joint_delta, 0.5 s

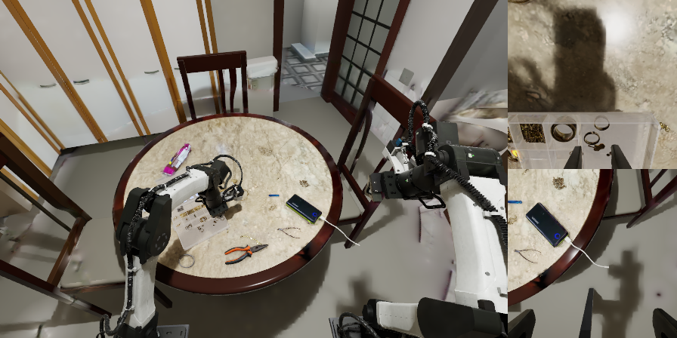R joints -13 76 97 -85 -7 -11, 269 -351 310, 46 2 -89, 0 -100 -2, 94. L joints -23 123 95 -57 2 39, 393 138 41, 6 -6 -100, -88 -47 -3, 23. Camera -96 6 799, 69 -1 -72, -4 -100 -2

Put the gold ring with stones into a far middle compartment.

L501505502500524499499
